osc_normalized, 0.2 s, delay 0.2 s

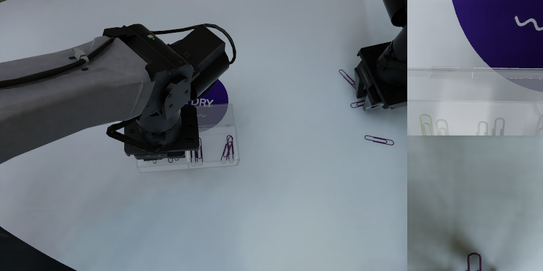R 322 -278 13, -1 1 -100, -98 -21 1, 23. L 241 68 20, -2 2 -100, 4 -100 -2, 13. Camera 55 18 567, 36 -2 -93, -4 -100 0

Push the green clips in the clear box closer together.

[0.002, -0.003, 0.000, 0.000, 0.000, 0.000, 0.53, -0.005, 0.004, -0.042, 0.006, 0.005, 0.001, 1.00]
